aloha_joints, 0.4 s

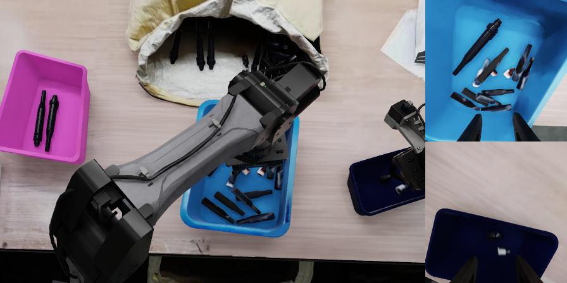R joints -16 102 76 -56 -11 -53, 352 -293 87, 18 15 -97, 62 -79 -1, 44. L joints -38 111 97 -71 0 -53, 306 -4 122, 6 -4 -100, 27 -96 5, 37. Camera 54 29 812, 37 6 -93, 16 -99 0
[-0.658, 1.935, 1.687, -1.243, 0.008, -0.932, 0.40, -0.273, 1.778, 1.327, -0.970, -0.185, -0.933, 0.48]

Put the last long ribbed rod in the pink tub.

[-0.533, 1.974, 1.677, -1.055, -0.024, -0.135, 0.41, -0.273, 1.778, 1.327, -0.970, -0.185, -0.933, 0.49]
